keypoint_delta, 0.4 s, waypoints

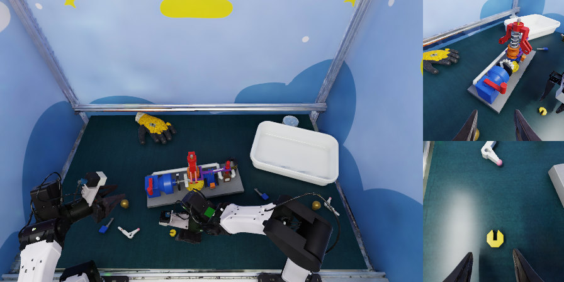R -113 849 291, -63 77 2, 5 1 100, 45. L -295 685 355, 65 38 66, 71 1 -71, 42. Camera 883, 0 77 64, 100 0 0

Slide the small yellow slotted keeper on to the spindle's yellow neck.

R488512501498500509499499500 L500500500497500503503500497
